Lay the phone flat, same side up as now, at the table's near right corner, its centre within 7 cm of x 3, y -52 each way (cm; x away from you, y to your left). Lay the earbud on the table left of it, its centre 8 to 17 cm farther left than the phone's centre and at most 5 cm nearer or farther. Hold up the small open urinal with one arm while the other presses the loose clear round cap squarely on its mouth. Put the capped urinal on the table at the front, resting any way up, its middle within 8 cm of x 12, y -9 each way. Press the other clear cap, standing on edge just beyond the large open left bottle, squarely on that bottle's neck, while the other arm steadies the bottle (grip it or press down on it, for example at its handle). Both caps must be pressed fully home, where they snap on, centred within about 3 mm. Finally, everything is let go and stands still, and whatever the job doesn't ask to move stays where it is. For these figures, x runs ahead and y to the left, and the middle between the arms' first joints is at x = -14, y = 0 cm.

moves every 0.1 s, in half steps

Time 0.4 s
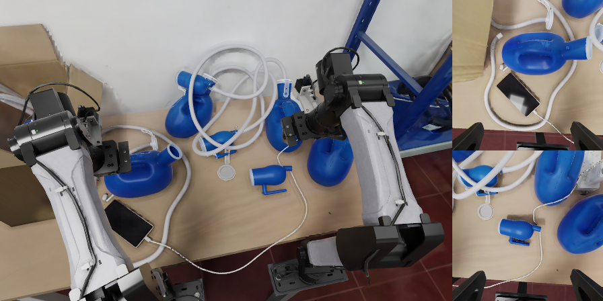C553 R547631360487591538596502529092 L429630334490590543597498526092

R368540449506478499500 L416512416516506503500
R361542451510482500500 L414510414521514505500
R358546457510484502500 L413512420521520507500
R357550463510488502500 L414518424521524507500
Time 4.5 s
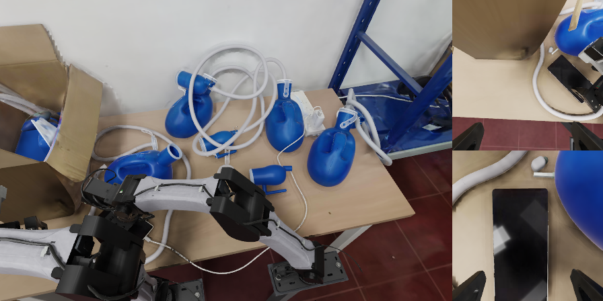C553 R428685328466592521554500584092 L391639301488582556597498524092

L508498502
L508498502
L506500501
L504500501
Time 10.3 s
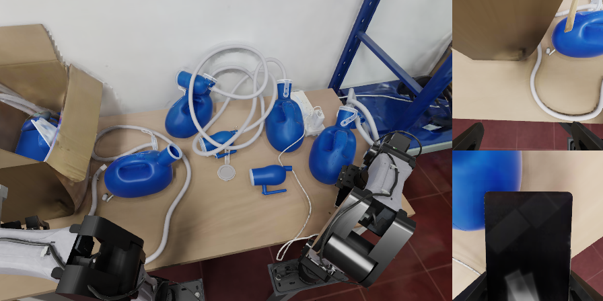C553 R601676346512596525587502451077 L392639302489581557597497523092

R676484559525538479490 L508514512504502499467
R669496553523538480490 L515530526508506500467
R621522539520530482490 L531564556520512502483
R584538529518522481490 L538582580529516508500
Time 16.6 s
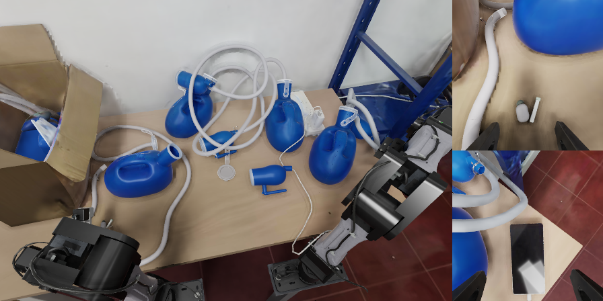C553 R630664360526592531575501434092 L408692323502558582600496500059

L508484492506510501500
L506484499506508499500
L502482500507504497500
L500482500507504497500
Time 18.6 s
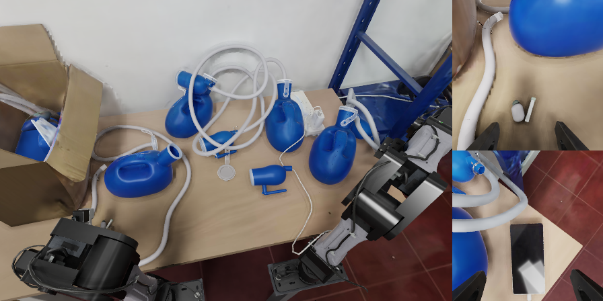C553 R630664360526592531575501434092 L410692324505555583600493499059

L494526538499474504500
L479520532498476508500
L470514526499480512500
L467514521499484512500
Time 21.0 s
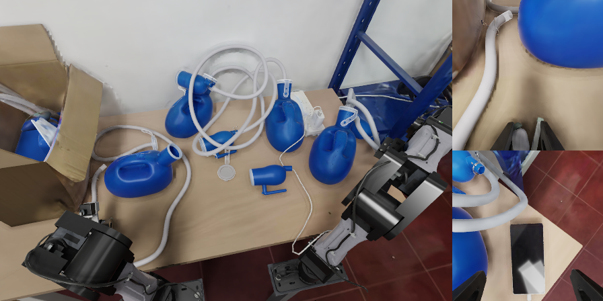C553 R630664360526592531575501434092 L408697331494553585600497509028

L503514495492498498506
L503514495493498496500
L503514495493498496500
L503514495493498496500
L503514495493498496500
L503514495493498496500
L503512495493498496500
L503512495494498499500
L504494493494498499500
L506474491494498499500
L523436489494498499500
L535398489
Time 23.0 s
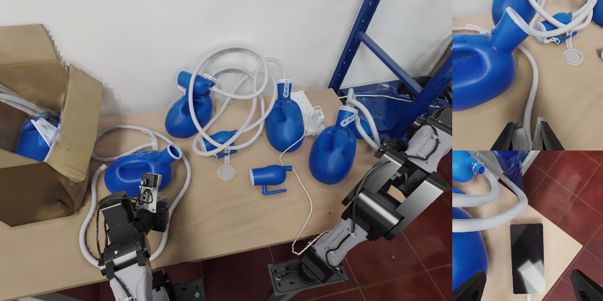C553 R630664360526591531575501434092 L461667335522558579597497475028

L651442531504542499500
L651436539509540498500
L656436546515538495500
L659424557524536491500
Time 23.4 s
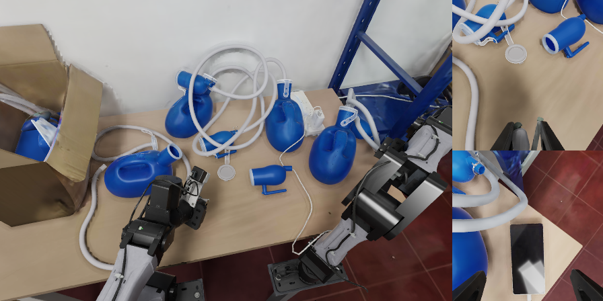C553 R630664360526591531575501434092 L489668335545566560583493445028

L669418561532534486500
L678414565535532479500
L687416561536530475500
L694414559537530469500
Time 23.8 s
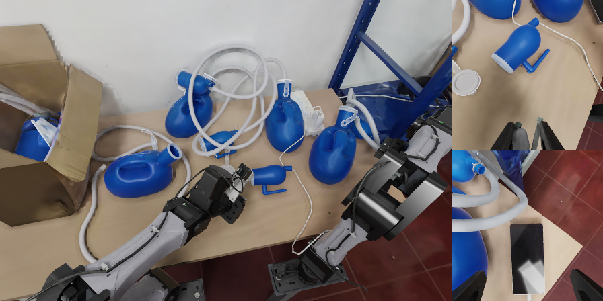C553 R630664360526591531575501434092 L517671338557567547568493427028

L701418556536526465500
L705422553535526463500
L709426548533524460500
L711426544533524460500
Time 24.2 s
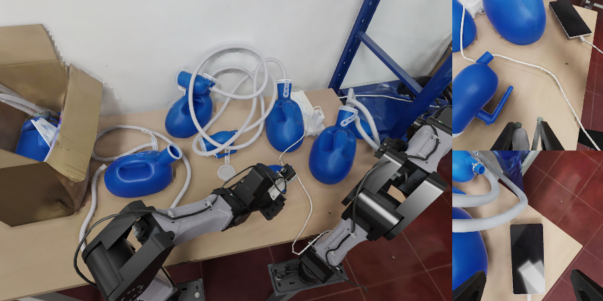C553 R630664360526591531575501434092 L547675340568562539554494416028

L710426542531524460500
L708428539529524459500
L697434535525524460500
L686444528522524464500
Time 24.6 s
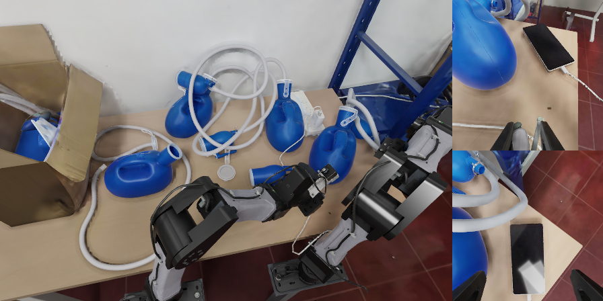C553 R630664360526591531575501434092 L573677343576555534544495410028

L655470521519522469500
L628494514516520475500
L584512510512516482500
L555516510511512488500
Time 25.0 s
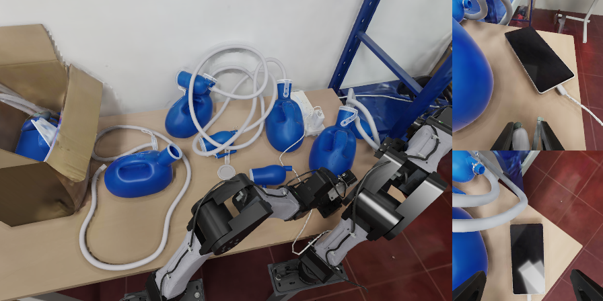C553 R630664360526591531575501434092 L591688345580554528537494407028

L539498510511508488500
L538482512513508488500
L538472512513508488500
L538476512512508490500
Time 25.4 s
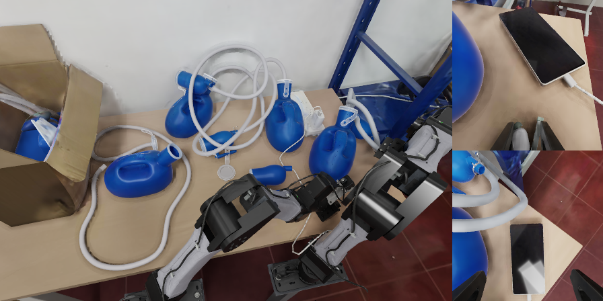C553 R630664360526591531575501434092 L592695345578557527537494407028

L532486511510508494500
L527498508509508498500
L523502507506506499500
L521504507506506499500
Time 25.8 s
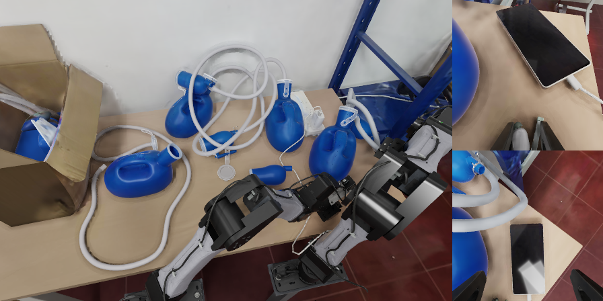C553 R630664360526591531575501434092 L594697346578557526536495407028

L517504506506506499500
L514502503506506501500
L512502503504506501523
L512502503504506501523
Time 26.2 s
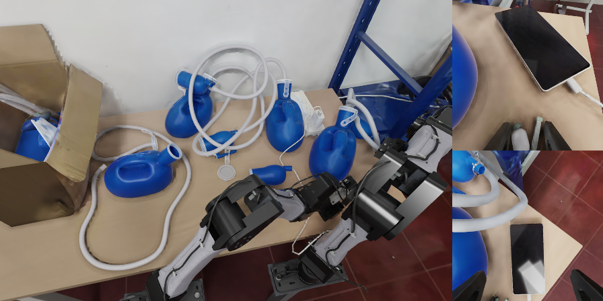C553 R630664360526591531575501434092 L595697346578557526535495407037

L510504502504504501513
L507504506
L507504506
L507504506
L507504506
L507504506
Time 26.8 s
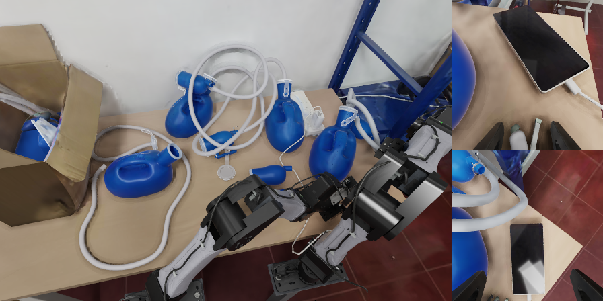C553 R630664360526591531575501434092 L596697346578557526535496406050

L505504505
L502504502
hold
hold
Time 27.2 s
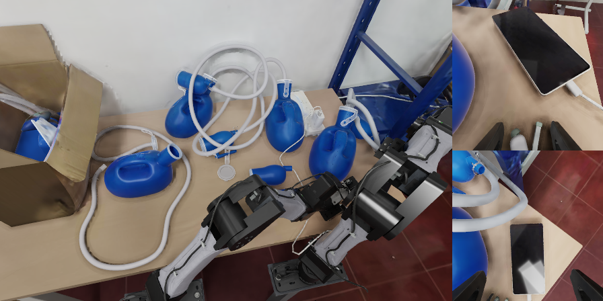C553 R630664360526591531575501434092 L596697346578557526534497406050

hold
L494482499
L489464495
L474416488
L457368480
L412336481500482498536
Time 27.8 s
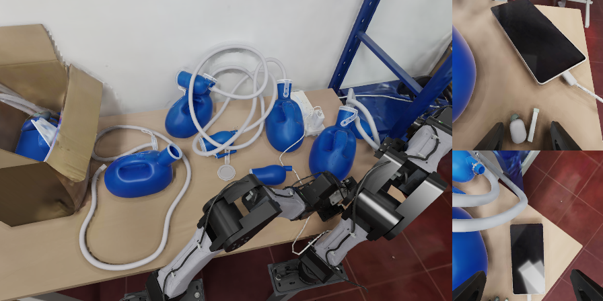C553 R630664360526591531575501434092 L592694343575562524534496406059

L384308489506468489536
R482494500500486502489 L349332506509446486519
R463488500500472502489 L330370520510428484500
R426478500500442500493 L314412529509416486500
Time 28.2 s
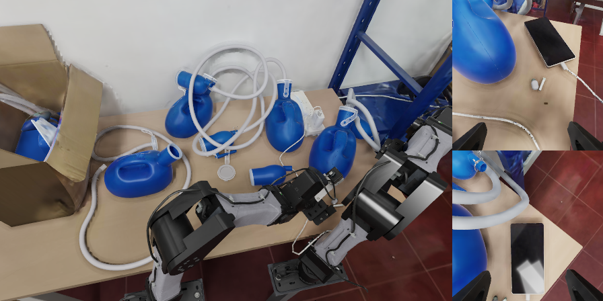C553 R629664360525592531578500438081 L570676340568561541552499415086

R390464499502418502500 L304430537507410487500
R363450499503400503500 L298426544509406486500
R353446499503392503500 L296418546512404482500
R347458499503388505500 L293422541514404483500
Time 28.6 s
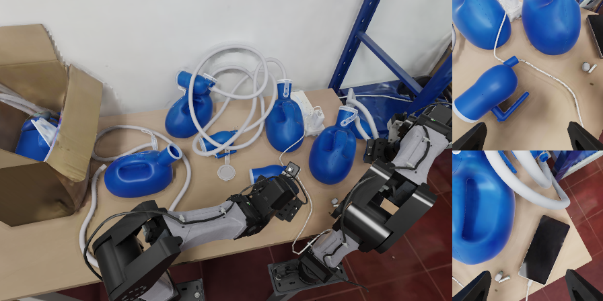C553 R613658361511591540597499477081 L540671344545560566582502442086

R343468497500386508500 L288436534514406485500
R343472497500386508500 L286468533513410486500
R343470497502386509500 L286492531513414488500
R344466501505386507500 L323534531510434490500
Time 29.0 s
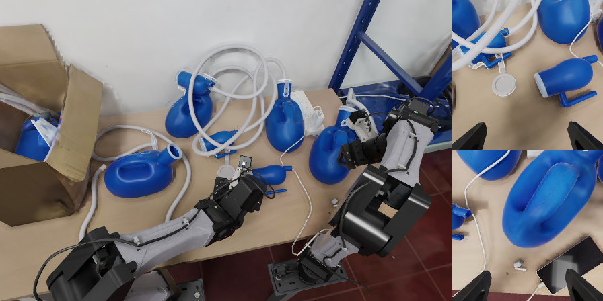C553 R592657362487592537595501532081 L509670349515558580598503480086

R348464504507388508500 L365558530510454490500
R350470504507388508500 L416560529513474486500
R354480503502390509500 L455544535520486482500
R356494503499392512500 L488516536523494478500
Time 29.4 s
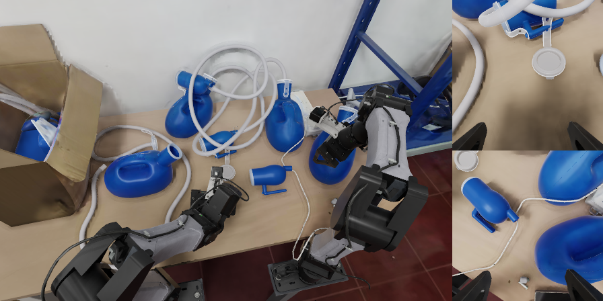C553 R570655366470591527562498578081 L492688350499562578600507496086

R358502502497394512500 L501494535525500479500
R355518497495398511500 L509468533525500479500
R354530495495402511500 L511460527524500483500
R376556485495428511500 L510460521519500486500
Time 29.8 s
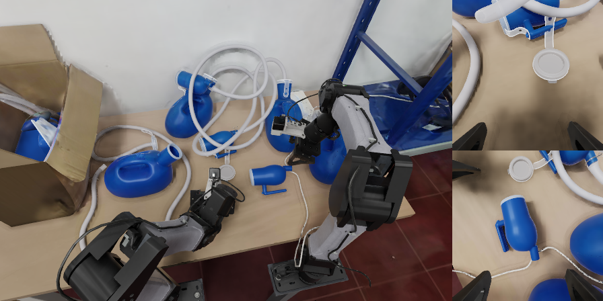C553 R548660368460591506514499599081 L492689352501559581600503496086

R401574483495452511500 L505464515517500487500
R432580481498476510500 L503468513515500489500
R449578489498488510500 L502470511515500489500
R462556498500494510500 L502470511515498489500
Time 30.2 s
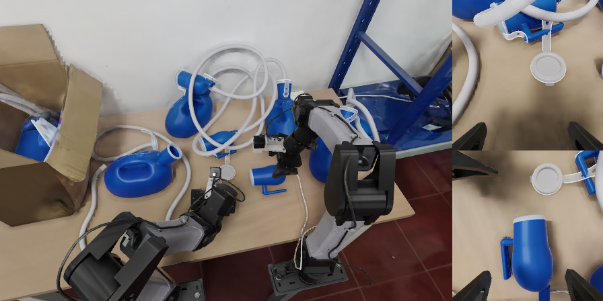C553 R538674365459591499498501600081 L492689353503558581600502495086

R469538501500500510500 L500470510514498491500
R477518501498502510500 L500472510512498490500
R482508496494502509500 L500472510512498490500
R485502493492502508500 L500472510512498490500
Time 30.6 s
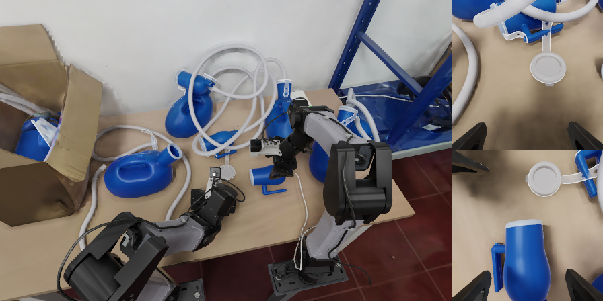C553 R536677366459591502498497600081 L492689353503558581600502495086

R486500489490502508500 L500472510512498490500
R485502486490500510500 L500472510512498490500
R487502485490500510500 L500474508512498490500
R487502485490500510500 L501476506510498492500
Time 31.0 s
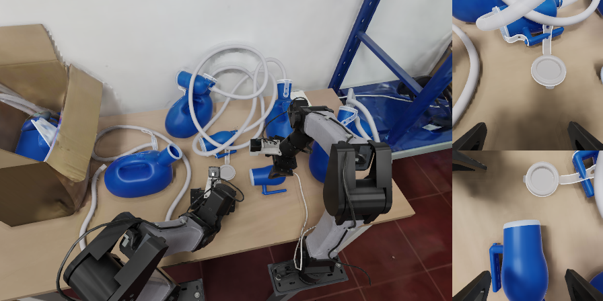C553 R536677367459591503498496600081 L492688353503556582600501496086

R485502482488500510500 L501478506510500494500
R485502482488500510500 L501480504507500495500
R488502481488500510500 L501482504507500495500
R485502482488500510500 L502482502507500495500
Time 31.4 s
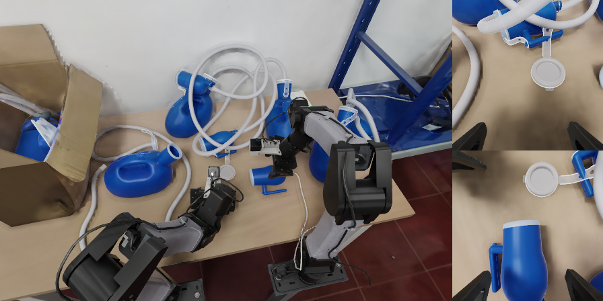C553 R536677367459591503498496600081 L492688354503555583600500496086

R486502481488500510500 L502484502505500495500
R488502481488500510500 L502484502505500497500
R486502481488500510500 L502484502505500497500
R485502482488500508500 L502484502505500497500
R486502481488500510500 L502484502505500497500
R487502483488500510500 L502484502505500497500
R487502483488500510500 L502484502505500497500
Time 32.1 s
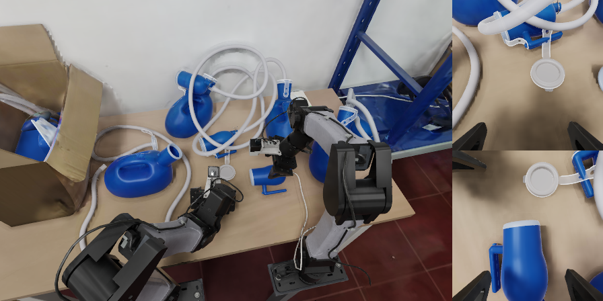C553 R536677367459591503498496600081 L492687354504555584600499496086

R488502481488500510500 L502486502
R487500483488500508500 L500492502
R488500481488500510500
R487500483488500510500
R487500483488500508500
R487500483488500508500
R488500481488500510500
R487500483488500510500
R487500483488500510500
R487500483488500508500
R487500483488500508500
R487500483488500510500
R487500483488500508500
R487500483488500508500
R487500483488500508500
R487500483488500510500
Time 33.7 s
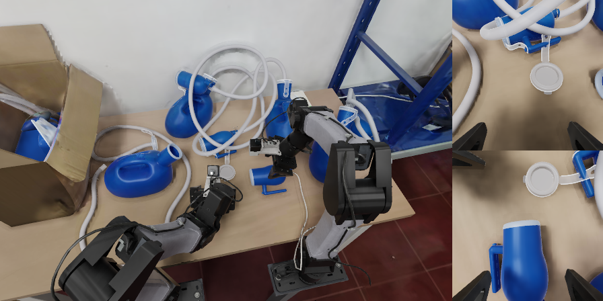C553 R536677367459591503498496600081 L492685354504553584600499496086

R487500483488500510500
R489500483490500508500
R489498483490500506500
R491498484490500506500
R491498484490500506500
R491498484490500506500
R491498484490500506500
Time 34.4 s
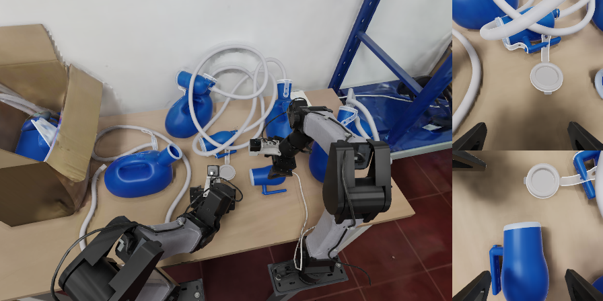C553 R535677367458591502498497600081 L492685354504553584600499496086

R491498484490500506500
R493498484490500506500
R495498485491500504500
R496498489493502503500
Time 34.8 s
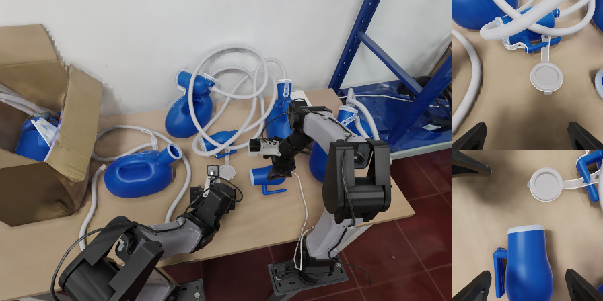C553 R534677366456590500498499600081 L492685354504553584600499496086

R497498493
R499498494
R499498494
R491512496498498500500
R482526498498496500500
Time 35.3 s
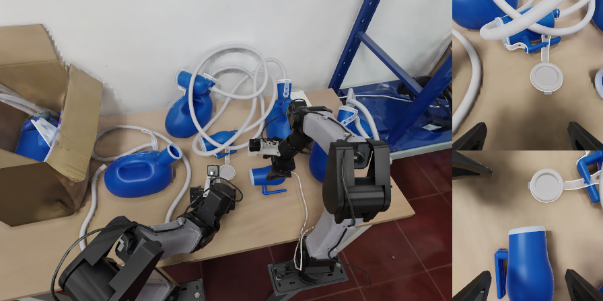C553 R534678365456590499498500600081 L492685354504553584600499496086

R475544501
R472556506500496500500
R475554511
R476550515
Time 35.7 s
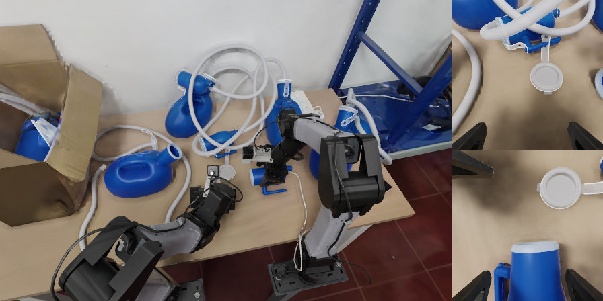C553 R529686363456590494495504600081 L492685354504553584600499496086

R480540516508502502500
R482534517508502502500
R488520518506502501500
R495510515506502501500
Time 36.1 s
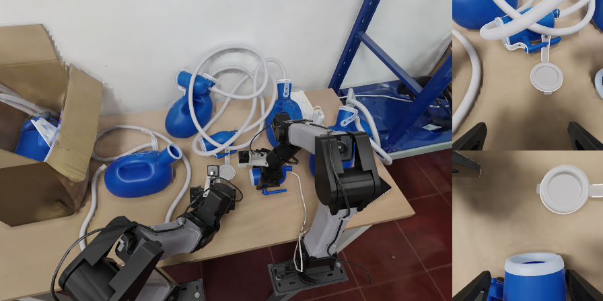C553 R527690364456590495495503600081 L492685354504553584600499496086

R497504514
R499502512
R500502510504502501460
R498502508504502501460
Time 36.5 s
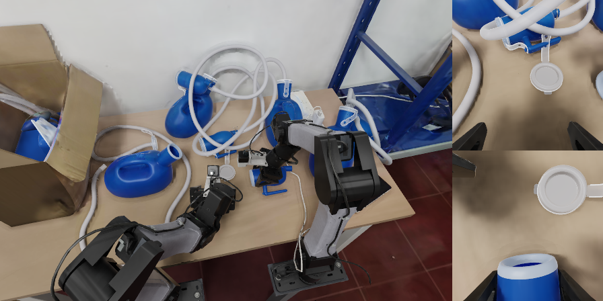C553 R527691364456590495495503600061 L492685354504553584600499496086

R498502508504502501460
R501502506504500501460
R499502506504500501460
R499502506
R499502506
R499502506
R499502506
R499502506
R499502506
R499502504
R500486502
R500470502
R500434500503504505490
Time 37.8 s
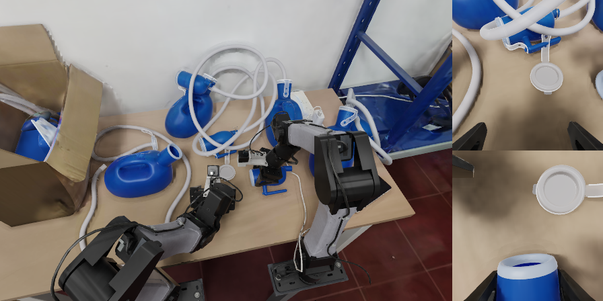C553 R527690365456589496496503600061 L492685354504553584600499496086

R498400500504508511490
R496380491505524534490
R494374478507538555490
R496396464504548568490 L514510513
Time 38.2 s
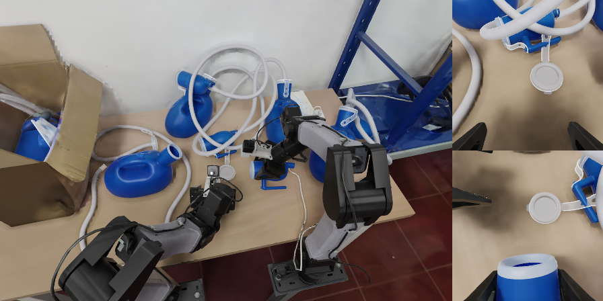C553 R526677363442581505507499600061 L492685354504554584600499496086

R491418459502552576490 L525520526
R484430472506548577490 L542532544
R484426488511546574490 L555536557
R487428505515538561490 L554522555508500493500
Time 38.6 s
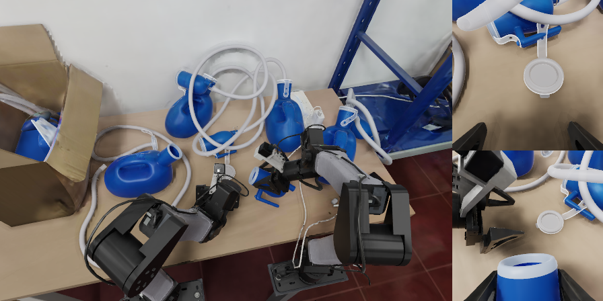C553 R525673354422559521532509594061 L496692359503557582600502496086

R489432512516528549490 L545510547510498492500
R494442519514518532490 L530498531512498492500
R500454520512510521490 L522496519510498492500
R504462519512506511490 L514498509507498495500
